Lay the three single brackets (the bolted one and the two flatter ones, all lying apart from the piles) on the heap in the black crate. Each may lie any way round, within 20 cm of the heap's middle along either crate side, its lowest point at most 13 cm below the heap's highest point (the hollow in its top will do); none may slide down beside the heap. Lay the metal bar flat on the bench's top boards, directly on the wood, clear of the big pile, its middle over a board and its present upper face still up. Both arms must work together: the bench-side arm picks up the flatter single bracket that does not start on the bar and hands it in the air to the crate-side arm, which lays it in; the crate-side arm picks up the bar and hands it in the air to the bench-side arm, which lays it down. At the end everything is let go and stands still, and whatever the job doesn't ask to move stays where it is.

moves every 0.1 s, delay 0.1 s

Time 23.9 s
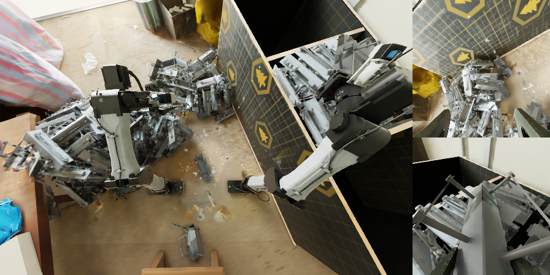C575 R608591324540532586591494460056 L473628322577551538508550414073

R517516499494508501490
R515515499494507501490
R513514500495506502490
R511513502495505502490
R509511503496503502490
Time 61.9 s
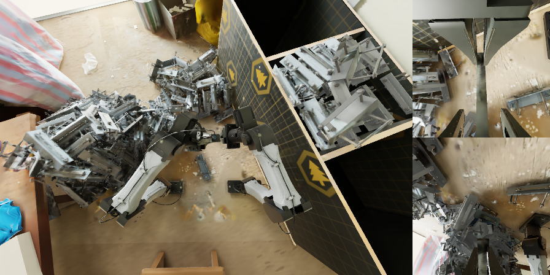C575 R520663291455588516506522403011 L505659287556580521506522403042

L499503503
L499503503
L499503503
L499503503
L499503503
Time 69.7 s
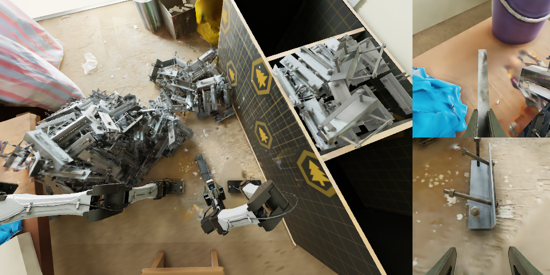C575 R509712236475567570594498535061 L320636236422560517526506596011

L495517503504500496490
L497508502503500498490
L498503501
L498502501
L498501501
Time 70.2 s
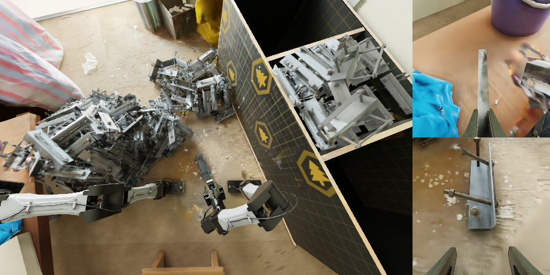C575 R509712236475567570594498535061 L320640236424562519526502596011

L498501500
L498501500
L498501500
hold
hold
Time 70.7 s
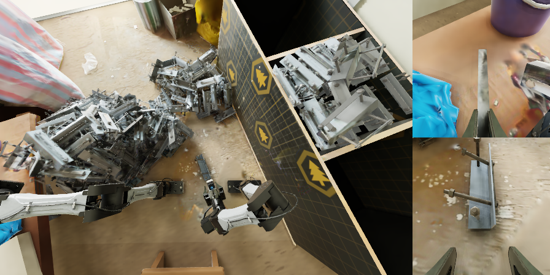C575 R509712236475567570594498535061 L319641237424562520526501597011

hold
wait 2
R497503506 L499506501501500499490
R493505513 L499513502502500497490
R491509521 L499521502502500496490
R490511527502498497500 L500524502502500496490
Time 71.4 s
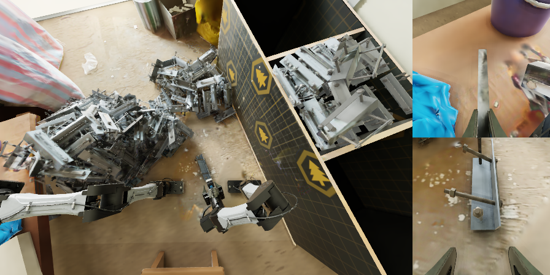C575 R507715238474569568594502534061 L319643237424562520526500597011

R493511524503497496500 L501521502501500497490
R496509520504496495500 L502516502
R498508514504497496500 L503510501
R499508513503498496500 L504507502
R500505510503499496500 L506506502
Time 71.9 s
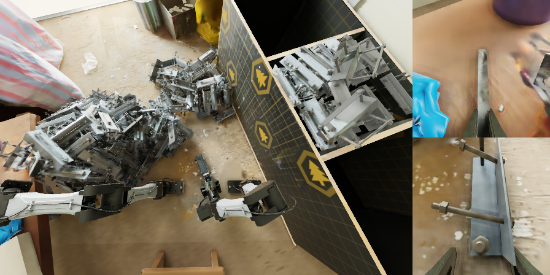C575 R504720244474569567594501535061 L317650237425563521526498597011

R501501507503499497500 L506505501
R500499505502499498500 L506505501
R500498504 L506505501
R500498504 L506505501
R500498504 L506505501
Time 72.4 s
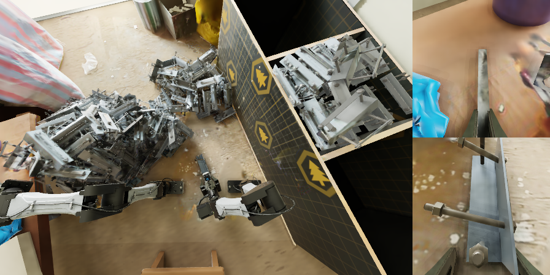C575 R505721244475569568593498537061 L317650237425562521526499597011

R500498504 L506505501
R499498503 L506505501
R499499501 L505505501
R499499500 L504504500
L502503500
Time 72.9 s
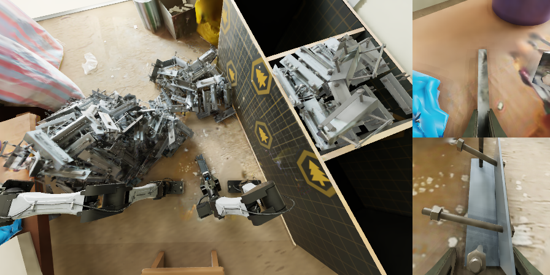C575 R505721245475568569593497536061 L318650237425562521526499597011

L501503500
L501503500
L501503500
L501503500
L501503499
L500502499
L500502500
L500502500
L499502499
L499502499
R500503500 L500502500500500499517
R501506500 L499502500500500499517
R503505501500500500460 L499502499500499500513
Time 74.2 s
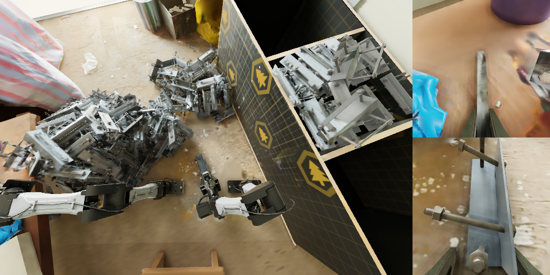C575 R504721245474568568593500536061 L319650239426563524528497596026

R505505502501500498460 L497502495
R504504502501500498460 L497502495
R504504501501500498461 L498503495
R504504501501500498461 L498503495
R504504501501500498461 L498503495
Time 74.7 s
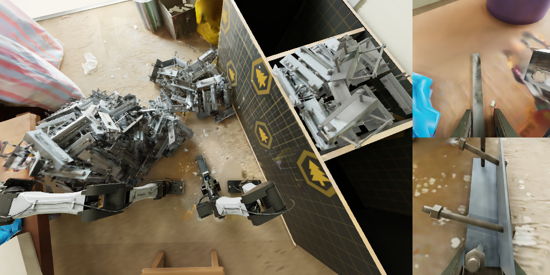C575 R504721245473568569593499537040 L319649239426562524528497596027

R504504501 L499504495
R504504501 L499504496
R504496501 L499496496
R503488501502501498490 L499489496
R501476501503501500490 L498471495
R496464500503501504490 L497455496499499503500
R484452505502505509490 L497443495497500510500
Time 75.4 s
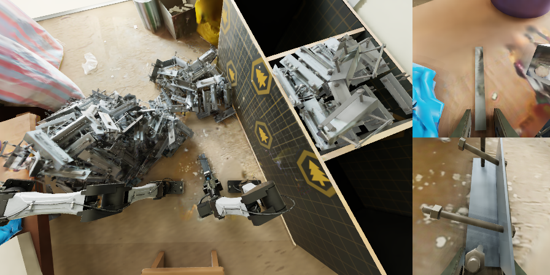C575 R509719247481568570593489535040 L322650237432570520524496597027

R478446511501508511490 L497430495495502520500
R478447518501510510490 L500432497495503522500
R483449522500511509490 L503437499494504521500
R486451523500510507490 L505440502495505520500
R487451524500508506490 L506442504497505519500
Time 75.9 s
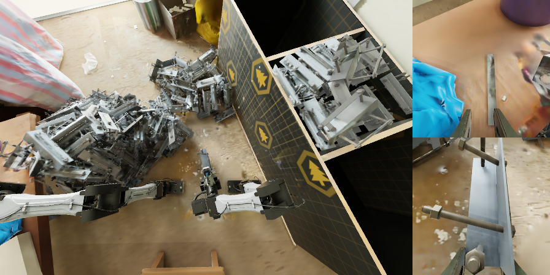C575 R506704253489570571597493522040 L320643234427567514521503598027

R488450525499507506490 L506446505498505517500
R490449526499507506490 L506452506499505515500
R492447527499506507490 L505455506499505514500
R494445527499506507490 L505456506499506514500
R499439531499506508490 L505460505499505512500
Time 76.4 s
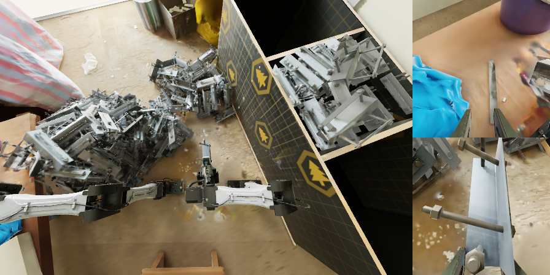C575 R505690263498574568600495508040 L320638233423562513522506597027

R502433535499506509490 L504468506500504509500
R508425540499506510490 L502482505501503505500
R512420543499505511490 L499496504
R518417542501503512490 L498504502
R522417540502501512490 L498504501
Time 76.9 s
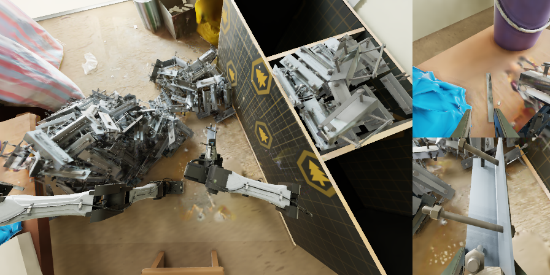C575 R509667279501578562600504493040 L322628234418555516524508597027

R526416536505499512490 L498505500
R528416534507497512490 L498505500
R531417531510496511490 L498505500
R532417528513495510490 L498505500
R532418526516493508490 L498505500
